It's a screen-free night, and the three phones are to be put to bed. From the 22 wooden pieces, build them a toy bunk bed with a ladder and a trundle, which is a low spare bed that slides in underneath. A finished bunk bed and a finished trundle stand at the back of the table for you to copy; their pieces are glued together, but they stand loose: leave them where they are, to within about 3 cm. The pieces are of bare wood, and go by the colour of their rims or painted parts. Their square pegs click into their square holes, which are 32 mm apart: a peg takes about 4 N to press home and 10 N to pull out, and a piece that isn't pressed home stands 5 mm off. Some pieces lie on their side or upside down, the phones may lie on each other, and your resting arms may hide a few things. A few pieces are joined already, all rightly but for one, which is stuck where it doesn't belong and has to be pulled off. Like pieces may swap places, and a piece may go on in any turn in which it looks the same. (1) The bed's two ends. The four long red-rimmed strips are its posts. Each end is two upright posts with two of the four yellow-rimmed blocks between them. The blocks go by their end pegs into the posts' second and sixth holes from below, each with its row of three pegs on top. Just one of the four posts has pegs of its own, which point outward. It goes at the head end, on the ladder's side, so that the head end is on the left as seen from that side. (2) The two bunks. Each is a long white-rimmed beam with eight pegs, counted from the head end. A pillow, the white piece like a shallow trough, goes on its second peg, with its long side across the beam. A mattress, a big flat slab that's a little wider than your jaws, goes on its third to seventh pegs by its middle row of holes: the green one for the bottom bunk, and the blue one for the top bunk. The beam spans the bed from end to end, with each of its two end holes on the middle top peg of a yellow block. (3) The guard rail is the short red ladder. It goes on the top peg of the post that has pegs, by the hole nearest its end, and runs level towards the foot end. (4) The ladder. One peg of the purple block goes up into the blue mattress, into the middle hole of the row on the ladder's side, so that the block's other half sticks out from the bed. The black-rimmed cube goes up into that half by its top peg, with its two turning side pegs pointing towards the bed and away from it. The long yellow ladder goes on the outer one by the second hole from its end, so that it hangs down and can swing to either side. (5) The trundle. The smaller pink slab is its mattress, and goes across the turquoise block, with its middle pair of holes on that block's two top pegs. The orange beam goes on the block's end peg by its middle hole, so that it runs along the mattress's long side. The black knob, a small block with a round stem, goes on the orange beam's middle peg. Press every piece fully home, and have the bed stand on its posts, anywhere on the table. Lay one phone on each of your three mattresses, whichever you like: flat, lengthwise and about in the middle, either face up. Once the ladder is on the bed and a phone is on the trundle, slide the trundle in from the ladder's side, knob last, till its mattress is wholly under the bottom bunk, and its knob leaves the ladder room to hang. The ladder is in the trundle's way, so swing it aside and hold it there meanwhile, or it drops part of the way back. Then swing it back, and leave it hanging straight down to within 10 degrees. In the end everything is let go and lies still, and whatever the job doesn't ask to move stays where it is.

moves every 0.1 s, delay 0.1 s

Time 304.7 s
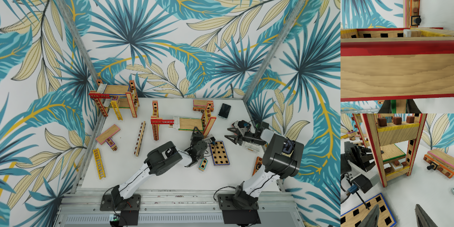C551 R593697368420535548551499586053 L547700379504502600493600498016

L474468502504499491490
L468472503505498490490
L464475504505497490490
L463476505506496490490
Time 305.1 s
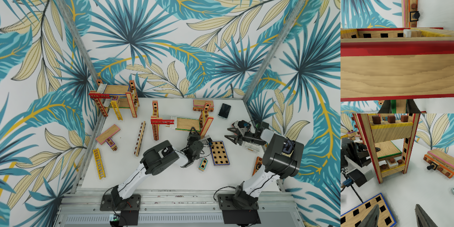C551 R593697368420535548551499586053 L540700378507503600492600497016

L463478505506495490490
L462483505504495493490
L460487504503494495490
L467486505503494496490
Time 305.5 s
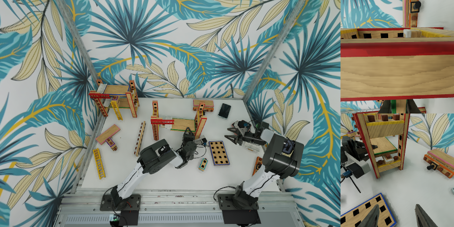C551 R593697368420535548551499586053 L533701378507503600495600498016

L476486505503494496490
L483485505503494496490
L484485504503494496490
L484485504503494496490
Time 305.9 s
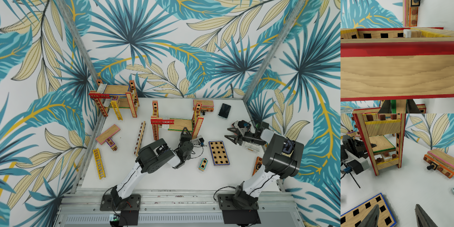C551 R593697368420535548551499586053 L530701379507502600495600498016

L484485504503494496490
L486486504503495496490
L489486504502495496490
L494487502502497496490
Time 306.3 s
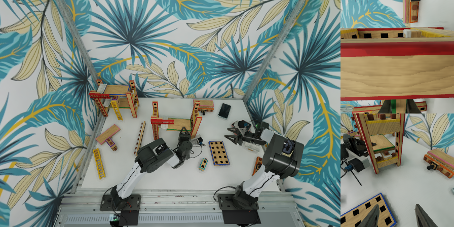C551 R593697368420535548551499586053 L527700380503502600494600498016

L499488500502499495490
L504489499503501495490
L506489499503502495490
L507489499503502495490
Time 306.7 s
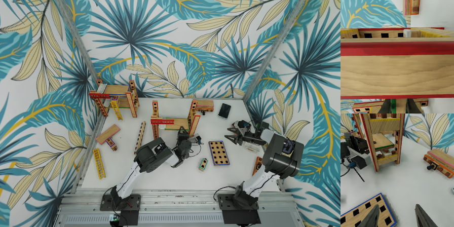C551 R593697368420535548551499586053 L525700380500503600493600497016

L507490499503502495490
L506490499503502495490
L506490499503502495490
L505490500503502495490
L505490500503501495490
L504491500502501495490
L504491500502501496490
L504493500502501497490
L504493500502501497490
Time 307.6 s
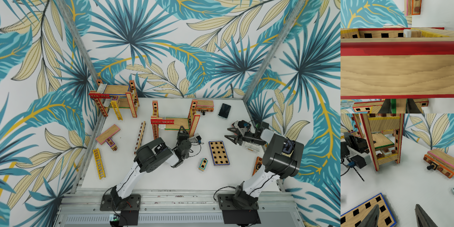C551 R593697368420535548551499586053 L525699380500501600495600499016

L504494500501501497490
L503496500
L503498500
L502500500
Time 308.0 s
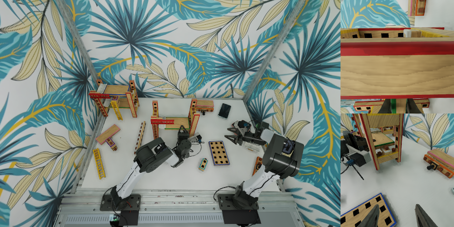C551 R593697368420535548551499586053 L525697381500500600498600500016

L502502500
L501503499
L500503500
L500503500
L500503500
L500503500
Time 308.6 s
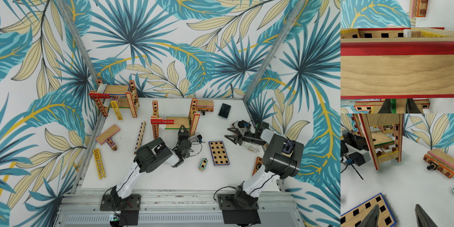C551 R593697368420535548551499586053 L526697380500500600498600500016

L500502500
hold
hold
hold
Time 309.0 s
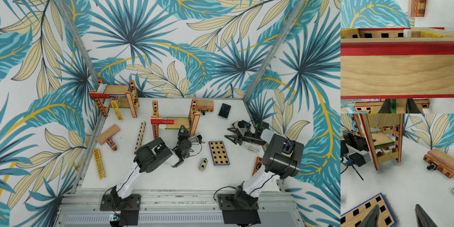C551 R593697368420535548551499586053 L526698380500501600497600499016

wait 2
L497501500
L494502499501501500490
L491503499502501499490
L488503499
L489503499
L491503499
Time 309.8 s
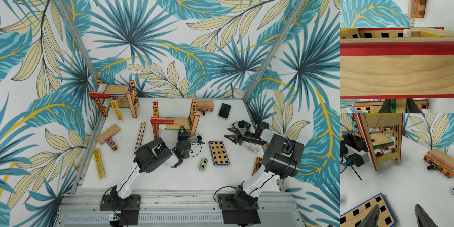C551 R593697368420535548551499586053 L525698380502500600498600500016

L492502500
L492502500
L492503500
L492504500
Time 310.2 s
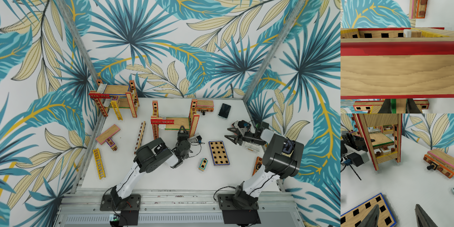C551 R593697368420535548551499586053 L525698379502499600499600501016

L493503501
L495501502
L497501502
hold
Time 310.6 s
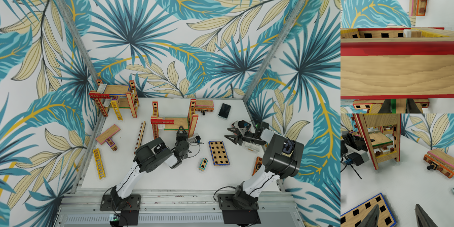C551 R593697368420535548551499586053 L523698380501499600499600501016

L500502499
L500503499
L500503499
L501502500
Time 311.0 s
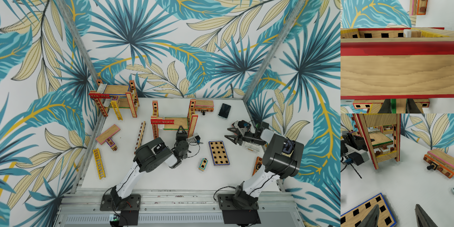C551 R593697368420535548551499586053 L523698380502499600499600501016

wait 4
L500504500
L500507500499500502490
L500510501
L500511501
L499514501498500503490
L499516501498500503490
L500515501498500503490
L499514501498500503490
L499512501
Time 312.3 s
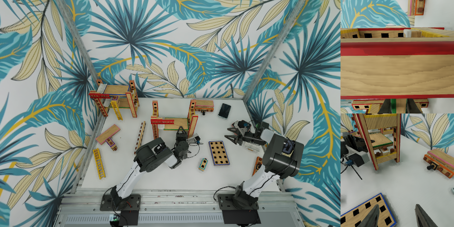C551 R593697368420535548551499586053 L523699380502499600498600501016

L499510501
L499511501
L499511501
L499510501
L499506501
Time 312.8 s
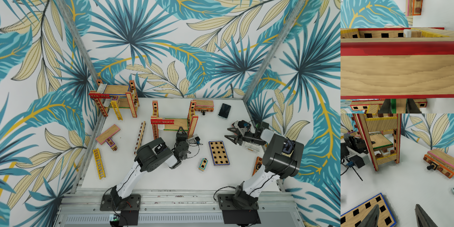C551 R593697368420535548551499586053 L523701380502500600496600500016

L499503501
L500503501
L500503500
L500503500
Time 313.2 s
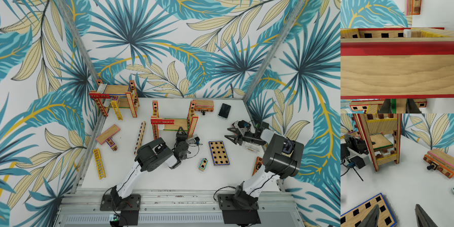C551 R593697368420535548551499586053 L523701380502500600496600500016

L500503500
L500502500
L500502500
hold
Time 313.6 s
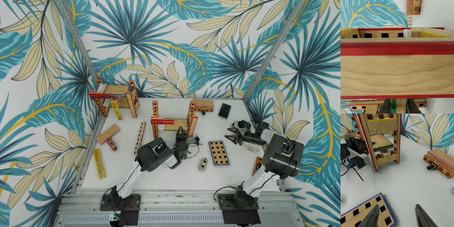C551 R593697368420535548551499586053 L523701380502500600497600500016

L500502500
L500502500
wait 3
L500500501500500499490
L499497501501499498490
L499497501
L499497501
L497510500499499501490
L495523498496499503490
L493532496494499505490
L491541495491499508490
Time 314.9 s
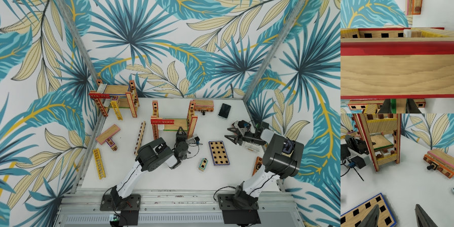C551 R593697368420535548551499586053 L523702380502499600498600501016

L492540495491499508490
L490547494488499510490
L489553493487499512490
L488557492486499513490
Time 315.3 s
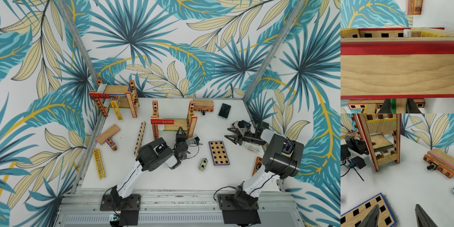C551 R593697368420535548551499586053 L523702380502499600499600501016

L488557492486499513490
L488560491485499515490
L487562491484499516490
L486565491483499516490
L486568490483499517490
L485571490482499517490
L485571490482499517490
L485571489482499517490
L485570489482500517490
L485570489482500517490
L485571489482499518490
L484571489482499518490
L484571489482499517490
L485570489482499517490
L485570489482499517490
L485571489482499518490
L485570489482500517490
L485570489482500517490
L485571489482499517490
L500500500500500500490
hold
L500504500
L499504500
L499502500
L499499500
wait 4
L499500500498500502523
L499500500499500502523
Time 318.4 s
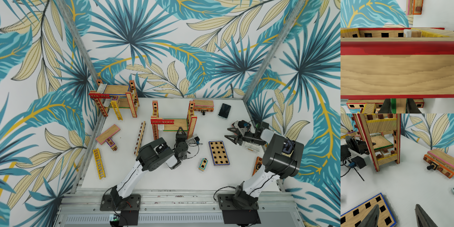C551 R593697368420535548551499586053 L523702380501499600500600501018

L499500500499500502519
hold
hold
hold
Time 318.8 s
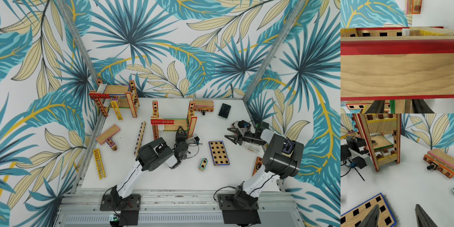C551 R593697368420535548551499586053 L523702380501499600499600501037

hold
hold
L500502499
L500502499
L500502499
L500502499
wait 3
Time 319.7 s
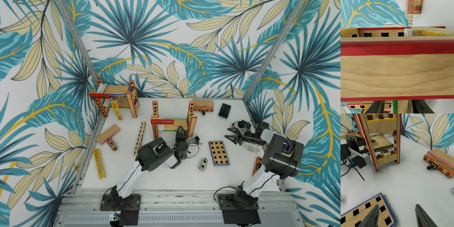C551 R593697368420535548551499586053 L522702380501499600498600501037

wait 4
R506512503486507497500 L500499490500499499500
R512524505471514494500 L499498481501497498500
R518528510465519491510 L498497474501497498500
R523526514464521489510 L500492469502497496500
R524522516467523489516 L501491467502499497500
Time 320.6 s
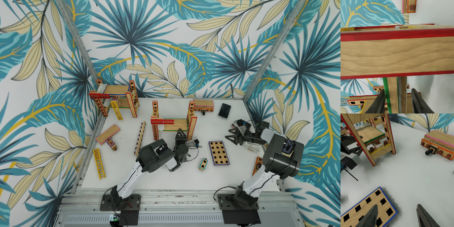C551 R598702369429552547563517576062 L522704374501501600496600499037

R525522515467525489511 L502492466501500497500
R527524512467528490514 L501493476
R529524512469530490509 L500493487501499497500
R531521512472532490513 L498492497502498496500
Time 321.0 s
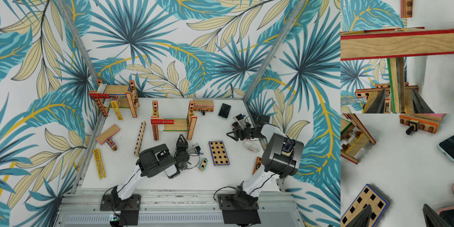C551 R605705374446571545580527553080 L523704365503501600495600499037

R532519512474533489509 L497493500502498497500
R533515513477535489509 L498493500501498497500
R534512514479536488505 L498494499501498497500
R536509513482537488500 L498495500
